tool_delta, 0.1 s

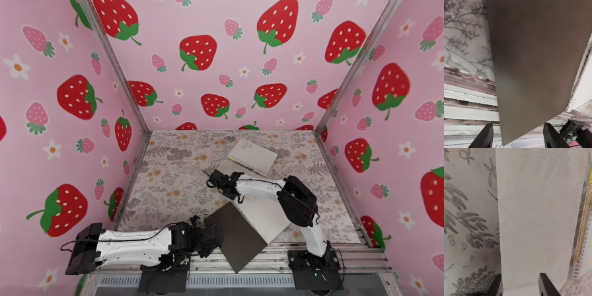R 55 841 434, 15 84 52, 45 -53 72, 35. L -28 818 171, 42 89 20, 71 -46 54, 50. Camera 887, -1 77 63, 100 1 0

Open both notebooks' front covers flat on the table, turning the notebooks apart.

R493490510494495499501 L527491484502504498501
